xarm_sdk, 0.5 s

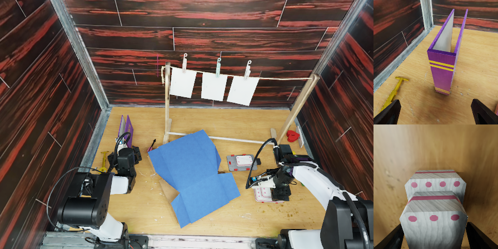R 217 -304 63, 1 -1 -100, 100 -6 1, 82. L 376 367 87, 82 41 -41, 42 -91 -7, 91. Camera -101 53 893, 63 2 -78, 3 -100 0
right.set_servo_cartesian([216.6, -304.1, 63.3, 179.4, 0.4, 86.5])
right.set_gripper_position(765)
left.set_servo_cartesian([375.6, 366.5, 86.9, -169.8, -65.5, 15.5])
left.set_gripper_position(848)

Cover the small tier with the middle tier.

right.set_servo_cartesian([215.7, -304.1, 62.0, 179.4, 0.4, 87.5])
right.set_gripper_position(687)
left.set_servo_cartesian([375.6, 366.6, 87.0, -169.8, -65.5, 15.5])
left.set_gripper_position(850)
